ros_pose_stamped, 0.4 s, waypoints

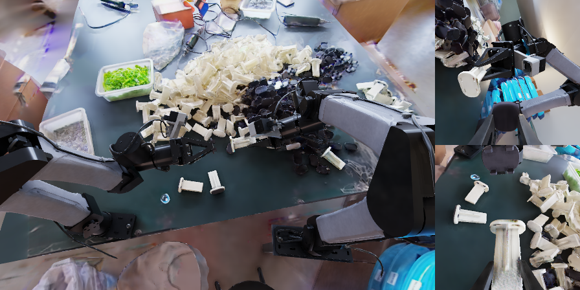R 253 -128 130, -6 85 -53, 92 25 29, 29. L 198 -12 174, 25 -97 3, -37 -6 93, 27. Camera -44 -80 628, 48 8 -87, 8 -100 -5
right_pose: {position: {x: 0.2528, y: -0.1278, z: 0.1295}, orientation: {x: -0.474, y: -0.734, z: -0.387, w: 0.293}}
right_gripper: {position: 0.0293}
left_pose: {position: {x: 0.1979, y: -0.0116, z: 0.1739}, orientation: {x: 0.694, y: -0.044, z: 0.224, w: 0.683}}
left_gripper: {position: 0.0268}

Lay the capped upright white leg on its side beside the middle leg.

right_pose: {position: {x: 0.2351, y: -0.1252, z: 0.1591}, orientation: {x: -0.444, y: -0.712, z: -0.428, w: 0.334}}
right_gripper: {position: 0.0185}
left_pose: {position: {x: 0.2085, y: -0.0265, z: 0.1651}, orientation: {x: 0.710, y: -0.009, z: 0.209, w: 0.673}}
left_gripper: {position: 0.0219}
